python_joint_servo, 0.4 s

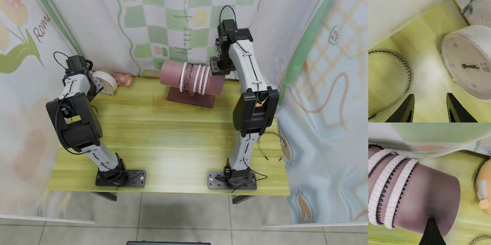R joints 9 108 110 -76 1 0, 405 -169 210, 27 3 -96, 16 -99 1, 0. L joints 23 95 65 -33 -4 -31, 362 393 108, 40 24 -88, 77 -61 19, 42. Camera -185 -21 885, 46 0 -89, 2 -100 2
right.servo_j([0.154, 1.886, 1.916, -1.331, 0.012, -0.007])
right.gripper.move(0.000)
left.servo_j([0.394, 1.652, 1.143, -0.576, -0.071, -0.540])
left.gripper.move(0.042)

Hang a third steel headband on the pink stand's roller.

right.servo_j([0.167, 1.933, 1.878, -1.324, 0.002, 0.001])
left.servo_j([0.391, 1.748, 1.101, -0.504, -0.221, -0.696])
